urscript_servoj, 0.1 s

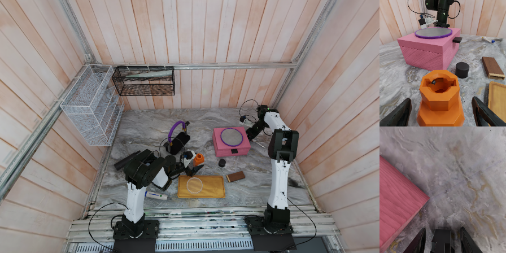R joints -9 144 125 -66 -16 -50, 506 -335 18, 11 26 -96, 68 -72 -12, 43. L joints -32 118 29 78 31 6, 311 7 73, 44 -88 -16, -90 -44 -1, 76. Camera -115 59 895, 63 -1 -78, -3 -100 -1
servoj([-0.1529, 2.5184, 2.1832, -1.1529, -0.2760, -0.8776]) # right
rq_move(136) # right
servoj([-0.5572, 2.0559, 0.5025, 1.3681, 0.5468, 0.1110]) # left
rq_move(43) # left

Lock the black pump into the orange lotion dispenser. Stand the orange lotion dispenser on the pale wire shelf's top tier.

rq_move(152) # right
rq_move(56) # left
